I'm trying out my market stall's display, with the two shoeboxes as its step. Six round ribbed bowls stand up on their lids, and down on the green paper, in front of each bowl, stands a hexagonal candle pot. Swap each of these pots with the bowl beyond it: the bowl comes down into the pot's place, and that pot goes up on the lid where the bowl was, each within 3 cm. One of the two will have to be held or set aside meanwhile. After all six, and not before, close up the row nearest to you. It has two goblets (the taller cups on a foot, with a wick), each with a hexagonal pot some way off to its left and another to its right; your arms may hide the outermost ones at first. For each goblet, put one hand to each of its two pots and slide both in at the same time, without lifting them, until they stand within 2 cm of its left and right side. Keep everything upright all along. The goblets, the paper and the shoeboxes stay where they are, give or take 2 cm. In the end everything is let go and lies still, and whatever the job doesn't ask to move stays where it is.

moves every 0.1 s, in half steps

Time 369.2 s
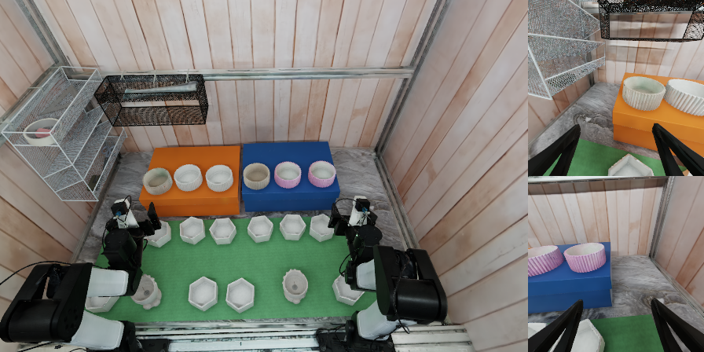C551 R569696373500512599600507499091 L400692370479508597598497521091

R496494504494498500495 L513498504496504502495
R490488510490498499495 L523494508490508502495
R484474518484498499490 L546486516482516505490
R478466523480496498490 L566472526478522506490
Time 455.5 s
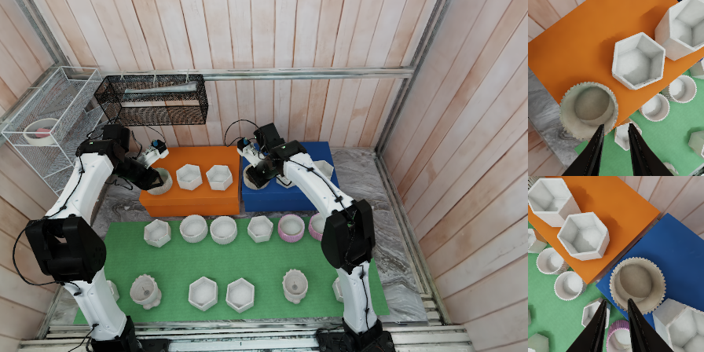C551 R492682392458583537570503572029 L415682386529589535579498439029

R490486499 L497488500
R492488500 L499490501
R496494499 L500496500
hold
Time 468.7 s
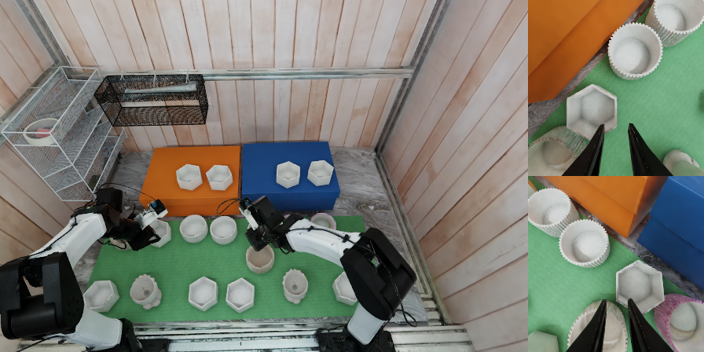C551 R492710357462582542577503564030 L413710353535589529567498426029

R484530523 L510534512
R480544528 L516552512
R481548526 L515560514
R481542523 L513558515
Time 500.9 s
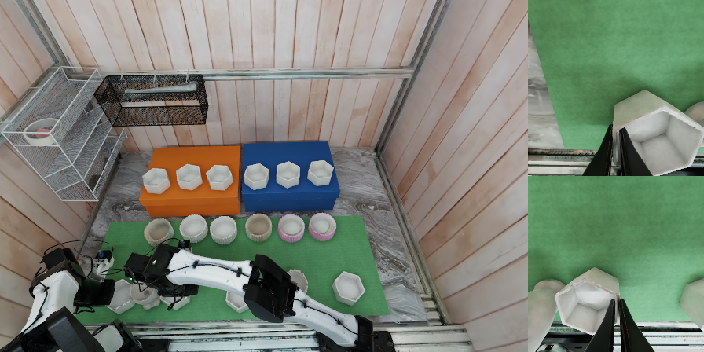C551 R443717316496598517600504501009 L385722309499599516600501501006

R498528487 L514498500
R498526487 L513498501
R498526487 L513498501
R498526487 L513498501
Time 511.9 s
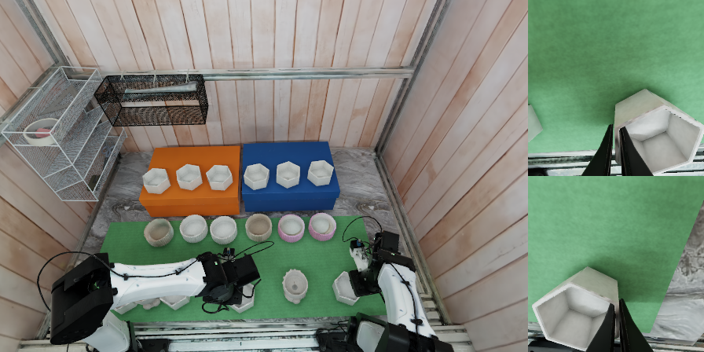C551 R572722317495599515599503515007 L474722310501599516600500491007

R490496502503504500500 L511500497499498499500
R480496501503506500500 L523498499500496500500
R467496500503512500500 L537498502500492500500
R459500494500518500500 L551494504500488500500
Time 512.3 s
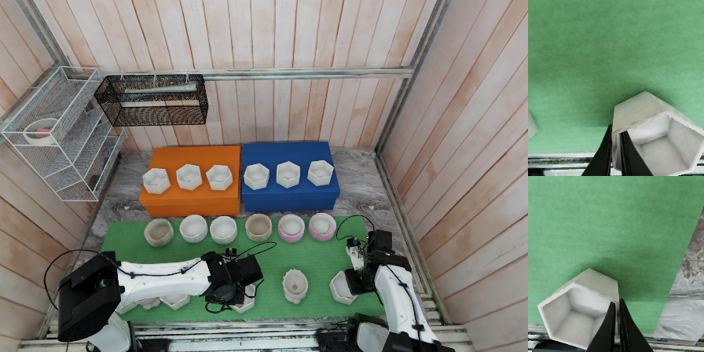C551 R569721319496598518599501515007 L476723310499599515600502493007

R454504487497522503500 L558490505501486496500
R456508483494526503500 L558488505501486496500
R460508481494526503500 L555490505501486496500
R461508483496524502500 L553490505501488499500
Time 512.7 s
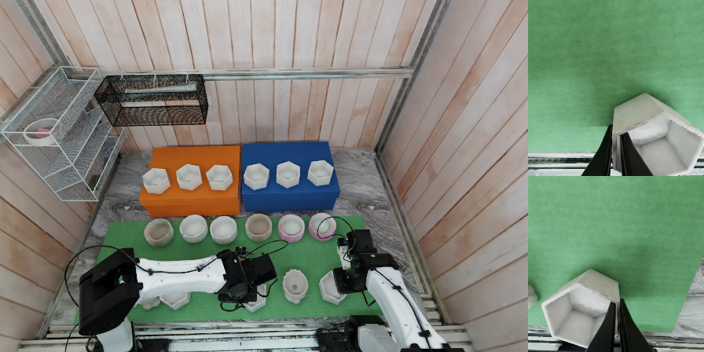C551 R560721319496598518600502510007 L485723311500599515600501497007

R475508485496520502500 L540492504501490499500
R480508486497518500500 L534492505501492499500
R481508488497514500500 L530492503501494499500
R478508488497510500500 L533490503
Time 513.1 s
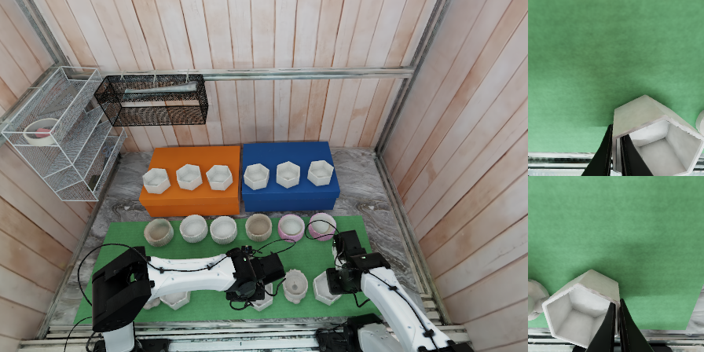C551 R556721318497598518600502505007 L489723312499599515600501500007

R484508491497510500500 L531490502
R488508492497508500500 L528490502
R488508492497506500500 L526492502
R487506493497506500500 L527494503
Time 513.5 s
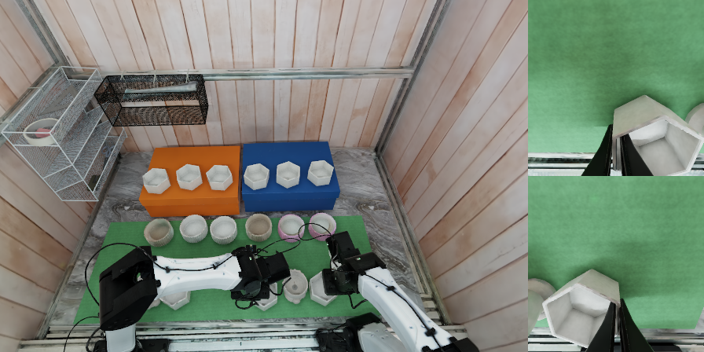C551 R553721317496598518600503503007 L492723313499599515600501500007

R486506495 L527494503
R491506495 L523492502
R497502497 L517492499
L513492498
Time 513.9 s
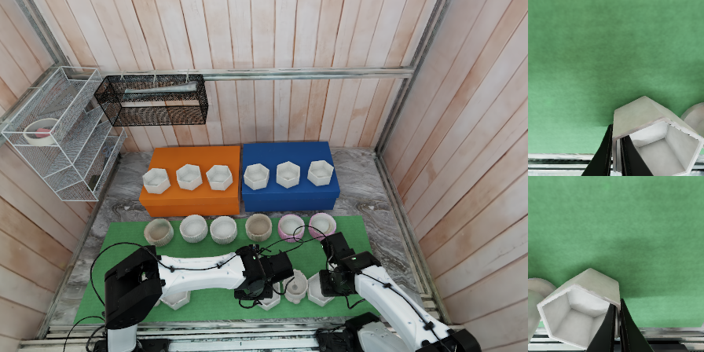C551 R551722316497599515600503501007 L494723313499599515600501500007

L511492500
L511492500
L511492500
L508494500
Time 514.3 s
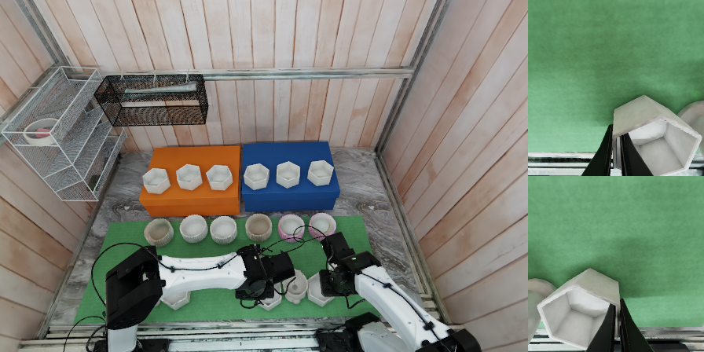C551 R551722316497599516600503500007 L495722313500599516600500500007

L504496501
hold
hold
hold
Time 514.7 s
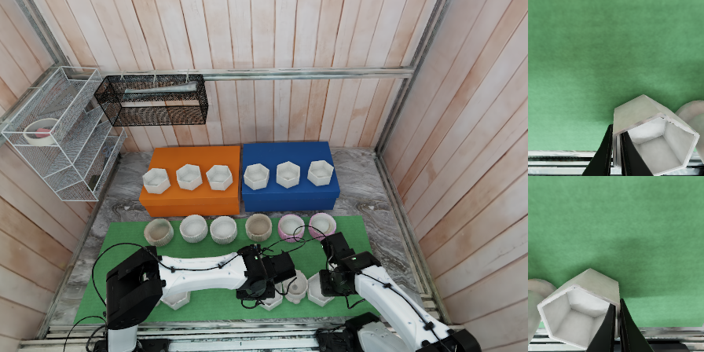C551 R551722316497599516600503500007 L496722313500599516600500501007

R500502500500500500523 L499500501501500501523
R500502500500500500523 L499500501501500501523
R500502500500500500512 L499500501501500501512
hold
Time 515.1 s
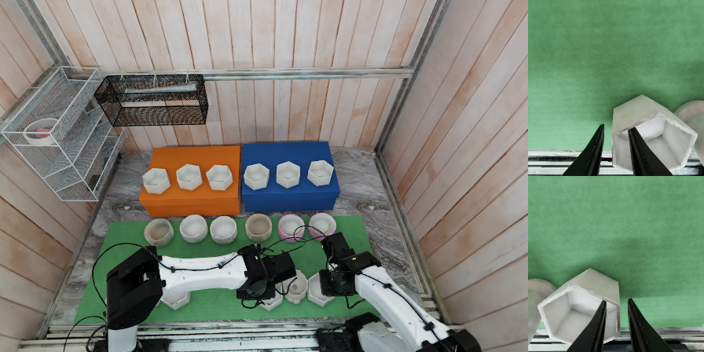C551 R551722316497599516600503500030 L496722313500599516600500501029

hold
hold
R500490497 L499488499
R500476494 L498476496
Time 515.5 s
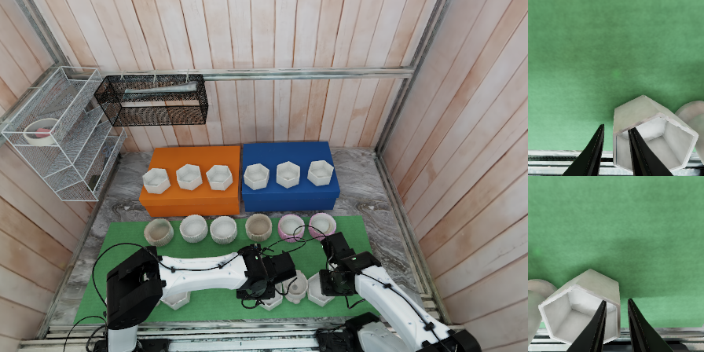C551 R551721316497599516600503500030 L496721313499599516600500501029

R503452491 L500452492
R503430491 L498434487
R517418491499500499540 L481418488500500500540
R531422485496500499540 L464410488500498497540
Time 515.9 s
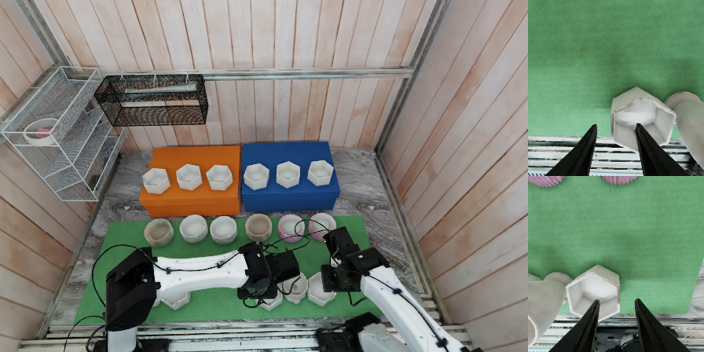C551 R552711317496598520600504500059 L496715312498599516600502501058

R540436480493498496540 L453414492500498497540
R540450477491496497522 L454424493500498497522
R522470479491492497512 L467452497500500500513
R509482484492492500500 L479472499
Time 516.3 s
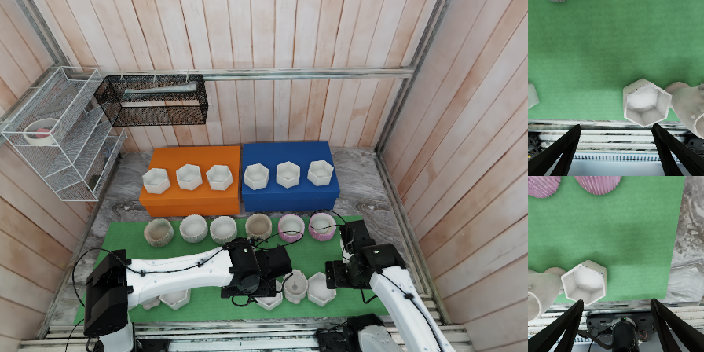C551 R558705316499598518600502498090 L491706310498599516600502501090

R501490490496492502500 L489480503
R498490496497494503500 L493482504
R499490499 L495482506
R497490500 L497482506
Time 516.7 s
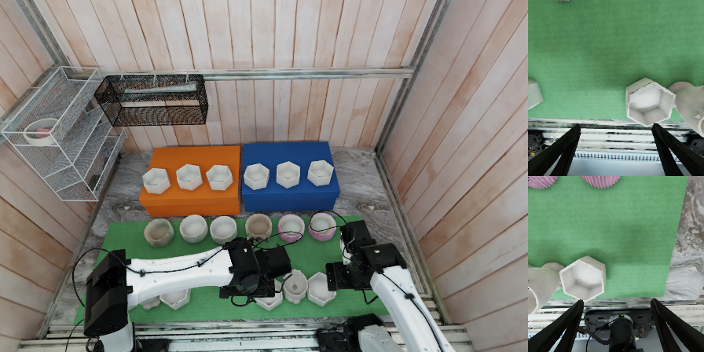C551 R558704315499599517600501500090 L490706310497599515600503501090

R497490500 L497482506503500494500
R497494500 L497486503
L499492501
hold
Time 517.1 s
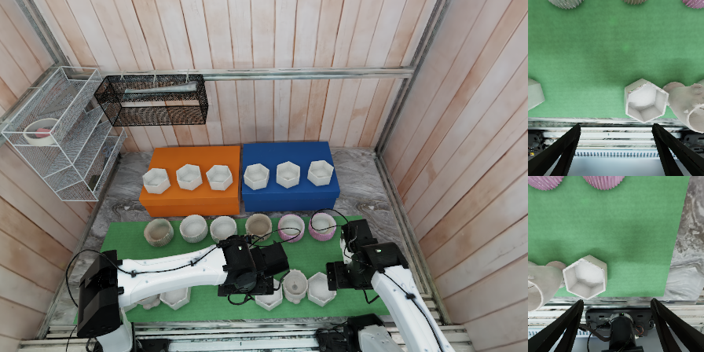C551 R558703315497599517600503501090 L490703310500599517600500501090

L500506500
L499506501
L500506500
L500506500
L499506499
L499506499
L499506499
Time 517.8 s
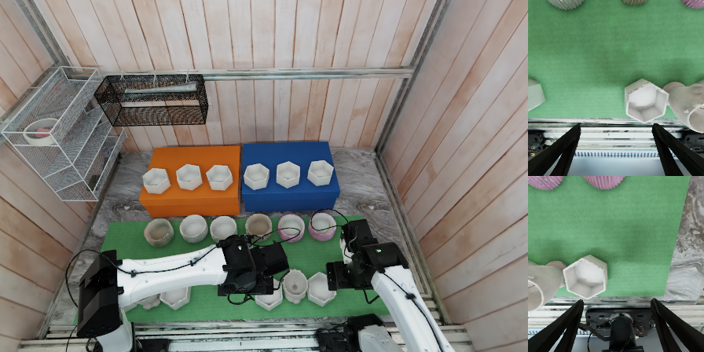C551 R558703315497599516600503501090 L490703310500599517600500501090

L500506500
L500504500
hold
hold
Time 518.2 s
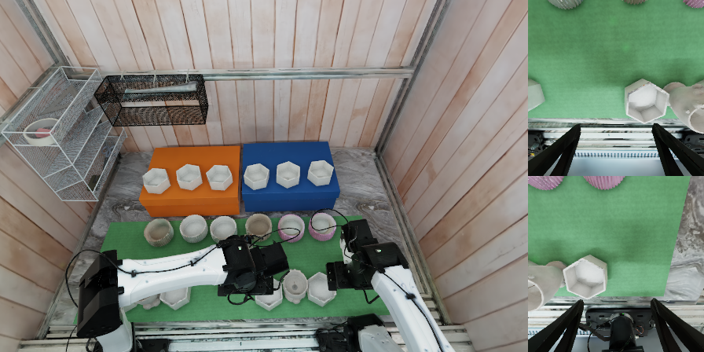C551 R558703315497599516600503501090 L490703310500599517600500501090

hold
hold
hold
hold
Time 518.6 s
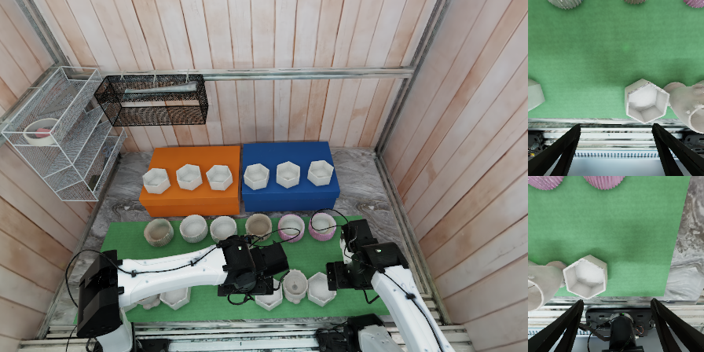C551 R558703315497599516600503501090 L490703310500599517600500501090

hold
hold
hold
hold
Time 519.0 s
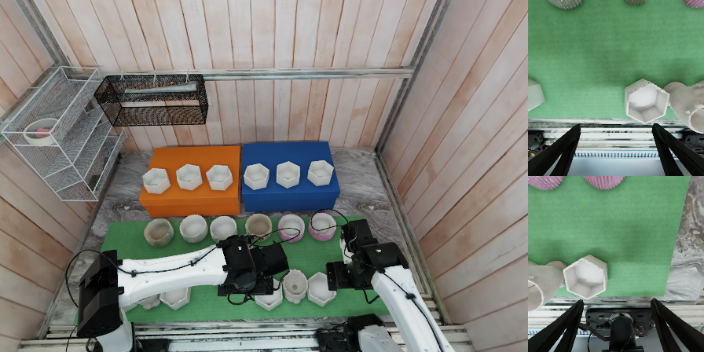C551 R558703315497599516600503501090 L490703310500599517600500501090

done
